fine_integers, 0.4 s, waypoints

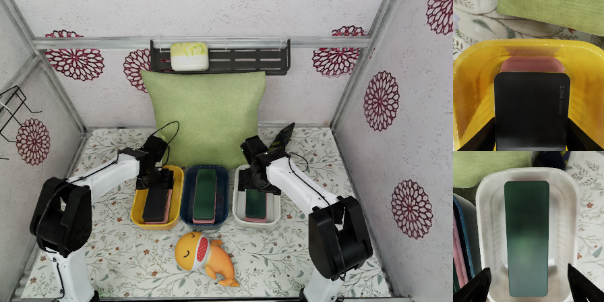R 359 -184 126, 31 -3 -95, -12 -99 0, 86. L 408 165 68, 27 -1 -96, -1 -100 0, 70. Camera -108 -69 878, 64 -1 -77, -2 -100 0
35868,-18394,12591,30821,-1875,4925,8585,40843,16481,6778,31061,-192,4322,6965

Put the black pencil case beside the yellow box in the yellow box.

35849,-18403,12594,30820,-1868,4915,8590,41386,16410,5751,31027,-177,4567,8615
